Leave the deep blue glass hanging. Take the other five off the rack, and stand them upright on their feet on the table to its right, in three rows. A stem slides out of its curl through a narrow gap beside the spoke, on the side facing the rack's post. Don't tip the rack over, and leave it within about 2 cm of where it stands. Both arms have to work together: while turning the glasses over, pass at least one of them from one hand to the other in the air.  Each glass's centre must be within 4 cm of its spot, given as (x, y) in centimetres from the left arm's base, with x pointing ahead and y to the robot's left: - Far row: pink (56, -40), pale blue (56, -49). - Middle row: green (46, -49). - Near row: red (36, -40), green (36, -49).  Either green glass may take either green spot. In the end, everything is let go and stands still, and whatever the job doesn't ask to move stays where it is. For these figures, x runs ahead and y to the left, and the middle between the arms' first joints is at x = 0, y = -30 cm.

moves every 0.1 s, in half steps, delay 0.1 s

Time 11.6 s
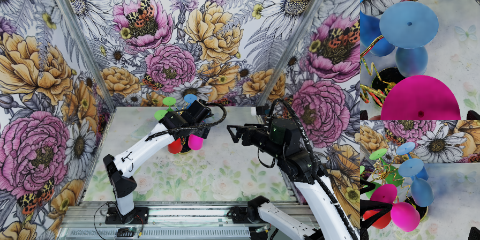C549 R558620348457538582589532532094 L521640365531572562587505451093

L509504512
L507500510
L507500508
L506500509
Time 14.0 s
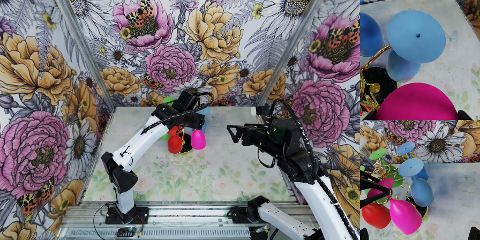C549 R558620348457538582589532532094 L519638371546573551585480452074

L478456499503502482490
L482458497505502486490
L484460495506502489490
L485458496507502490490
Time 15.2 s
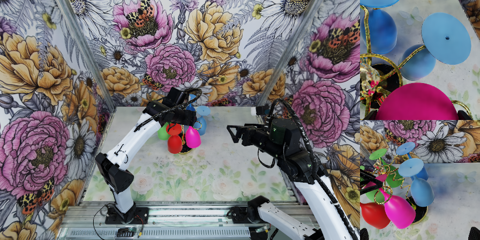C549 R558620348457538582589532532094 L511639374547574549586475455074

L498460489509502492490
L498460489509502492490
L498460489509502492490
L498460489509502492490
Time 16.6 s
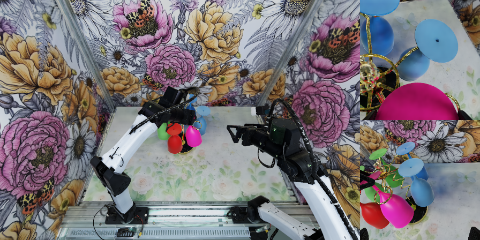C549 R558620348457538582589532532094 L511634372551570550584473453074

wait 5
L499502494
L496500489502498501490
L497500478
L499502469500496500490
L499502462500494500490
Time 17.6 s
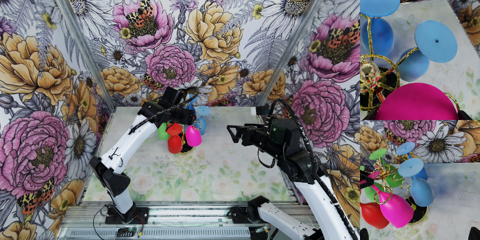C549 R558620348457538582589532532094 L510634372551570551584473453074

L503502460500492500490
L508504460499490502490
L512508461499488502490
L530502455498490496490
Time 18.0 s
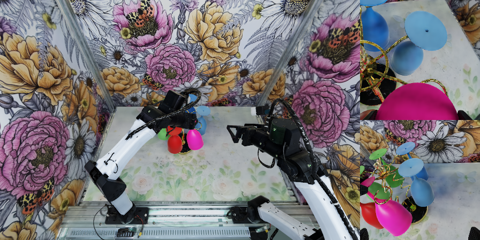C549 R558620348457538582589532532094 L512633366551569552584473453074

L544498448496492489490
L547484445495492476490
L541474443493490467490
R491494498496496515500 L506468462490482460490
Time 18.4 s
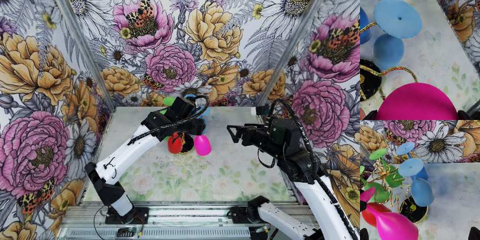C549 R558620348457538582589532532094 L520632357555567550582468453074

R482488497492494527500 L481458478489474452490
R474484495486490537500 L470456487489472449490
R470478497483490545500 L469456491487470447490
R470478497482490549500 L478454493488472446490
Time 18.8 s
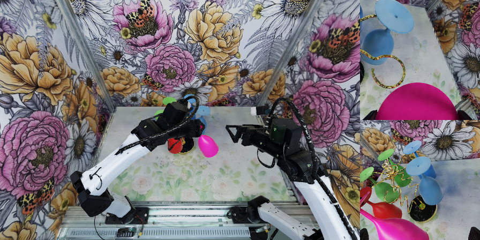C549 R555620347450536579584543533094 L517626352562556554578449463074

R470476497481488551500 L482458494487474445490
R472476497478488551500 L482458497487476445490
R472476497478488551500 L482456501487476445490
R469472494478486551500 L479454504488476443490
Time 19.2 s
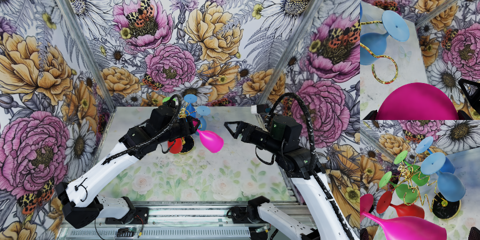C549 R552619348440532573571564530094 L513619350568543560566429475074

R470470493478486551500 L476454505489478442490
R475466493478484551500 L468460509491476443490
R476466495477484550500 L460460512491476443490
R478464496477484550500 L453464515492476441490
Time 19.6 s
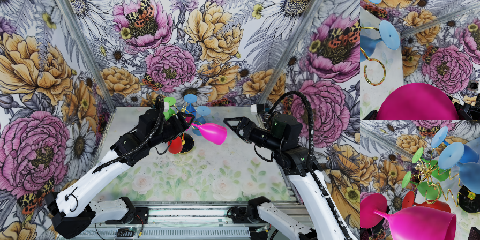C549 R548616348429525566551582524094 L508613350570528566548413486074

R478462496477482550500 L448466518494474442490
R482460497477484550500 L447470520494472442490
R485458496478484549500 L449472524494472445490
R489466494485488536500 L464480521494480458490
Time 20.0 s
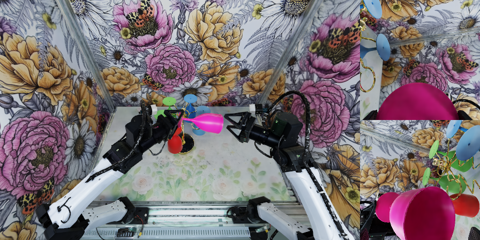C549 R546612348421515559529595515094 L499609352566513574526404493074

R494466495486488535500 L471488518494482465490
R497468500485490536500 L475496516494484468490
R497474508483494535500 L479508514494486475490
R496480512484496531500 L483512512495488481490
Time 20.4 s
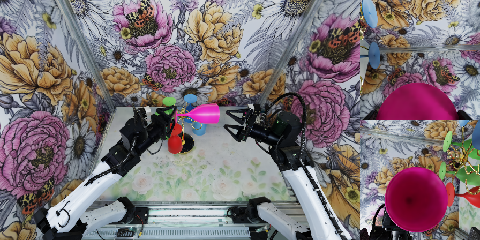C549 R544609348417505555511599507094 L495608354562505579511401497074

R490484510489496522500 L490508510497492488490
R486490505492494514500 L494506505497494490490
R483494502497494508500 L494506505498494493490
R483500499496494505500 L495506504499496494490
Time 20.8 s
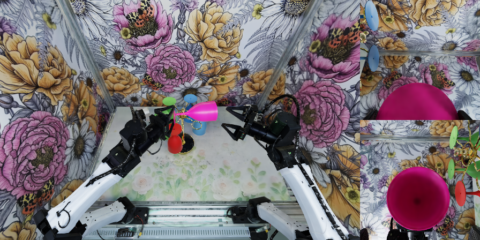C549 R543608350416501554500600500094 L494608355560503580506400499074

R482502501498494503500 L496508505499496494490
R485504503496494502500 L498508503
R490502503 L498508503
R496500502
